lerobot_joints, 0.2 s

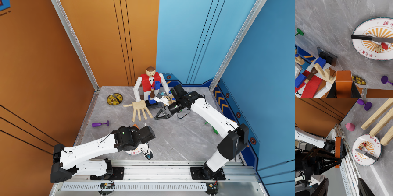R joints 31 95 92 -61 -57 -2, 241 4 275, -24 83 -50, 60 -28 -75, 46. L joints -69 67 65 -65 -25 84, 159 94 205, 52 -16 -84, -41 81 -41, 18. Camera -123 55 885, 64 1 -77, 0 -100 -1
{"right_j1.pos": 30.8, "right_j2.pos": 95.5, "right_j3.pos": 92.2, "right_j4.pos": -61.3, "right_j5.pos": -57.1, "right_j6.pos": -2.1, "right_grip.pos": 48, "left_j1.pos": -69.1, "left_j2.pos": 67.3, "left_j3.pos": 64.7, "left_j4.pos": -64.7, "left_j5.pos": -25.3, "left_j6.pos": 84.1, "left_grip.pos": 19}

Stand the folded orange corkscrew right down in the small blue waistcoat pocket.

{"right_j1.pos": 30.9, "right_j2.pos": 95.9, "right_j3.pos": 93.0, "right_j4.pos": -60.9, "right_j5.pos": -56.7, "right_j6.pos": -1.8, "right_grip.pos": 49, "left_j1.pos": -71.2, "left_j2.pos": 69.9, "left_j3.pos": 67.3, "left_j4.pos": -58.2, "left_j5.pos": -28.9, "left_j6.pos": 87.7, "left_grip.pos": 0}
